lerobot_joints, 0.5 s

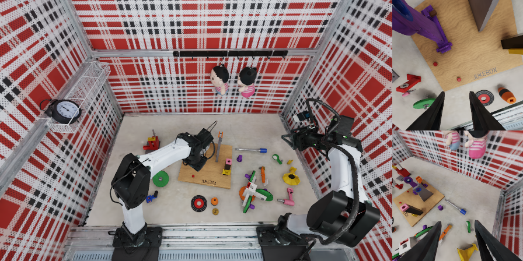R joints -29 77 73 -49 -45 -42, 346 -357 281, 72 41 -57, 49 -87 -1, 61. L joints -42 104 83 -58 -5 -6, 292 57 120, 19 -6 -98, -58 -81 -6, 46. Camera -126 56 880, 64 0 -77, -1 -100 0
{"right_j1.pos": -28.9, "right_j2.pos": 77.1, "right_j3.pos": 73.5, "right_j4.pos": -48.5, "right_j5.pos": -44.8, "right_j6.pos": -42.1, "right_grip.pos": 65, "left_j1.pos": -42.4, "left_j2.pos": 104.3, "left_j3.pos": 83.4, "left_j4.pos": -58.0, "left_j5.pos": -5.3, "left_j6.pos": -5.8, "left_grip.pos": 49}

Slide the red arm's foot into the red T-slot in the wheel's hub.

{"right_j1.pos": -28.9, "right_j2.pos": 77.1, "right_j3.pos": 73.5, "right_j4.pos": -48.5, "right_j5.pos": -44.8, "right_j6.pos": -42.1, "right_grip.pos": 64, "left_j1.pos": -31.1, "left_j2.pos": 103.5, "left_j3.pos": 82.2, "left_j4.pos": -61.3, "left_j5.pos": -0.9, "left_j6.pos": 10.8, "left_grip.pos": 49}
